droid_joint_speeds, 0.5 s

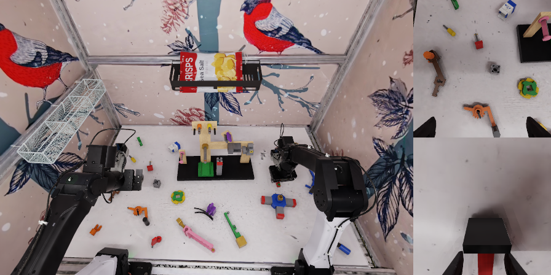R joints 1 110 72 -44 -1 -8, 374 -296 17, 14 3 -99, 14 -99 -1, 41. L joints -3 54 59 -58 -2 -3, 250 294 211, 59 0 -81, 0 -100 0, 92. Camera -120 -6 802, 70 4 -72, 3 -100 -2

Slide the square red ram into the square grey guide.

[0.00, -0.01, -0.01, 0.00, 0.00, 0.00, 0.61, 0.00, 0.00, 0.00, 0.00, 0.00, 0.00, 0.00]
